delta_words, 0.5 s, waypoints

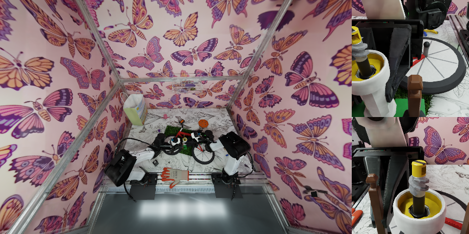R 63 738 355, -100 1 -8, -8 0 100, 22. L 30 738 316, 96 25 8, 8 0 -100, 7. Camera 883, -1 77 64, 100 2 0

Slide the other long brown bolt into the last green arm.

R close 6 L right 4 down 2 tipaway 0 close 7
